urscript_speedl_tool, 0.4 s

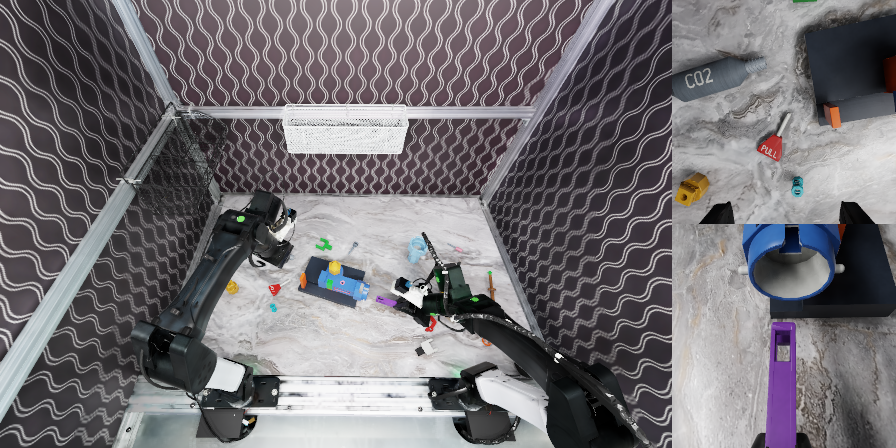R 179 790 316, -69 68 25, 35 1 94, 11. L -165 663 414, 8 94 33, 89 8 -45, 53. Camera 890, 0 79 62, 100 0 0

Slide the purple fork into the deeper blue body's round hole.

speedl(in_tool([0.016, 0.012, 0.024, -0.01, 0.00, 0.00]), a=5) # right
rq_move(255) # right
speedl(in_tool([0.000, 0.000, 0.000, 0.00, 0.00, 0.00]), a=5) # left
rq_move(107) # left
